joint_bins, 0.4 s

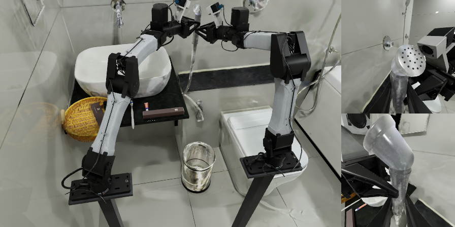R joints 6 107 83 12 -42 -6, 525 -141 304, 66 74 -14, 74 -67 -4, 26. L joints -30 142 139 1 39 -1, 535 -125 332, 36 -93 -3, -93 -36 3, 30. Camera -445 141 773, 71 -11 -70, -16 -99 0

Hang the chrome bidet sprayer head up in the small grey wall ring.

129 129 127 129 130 129 0 133 106 90 144 133 129 183
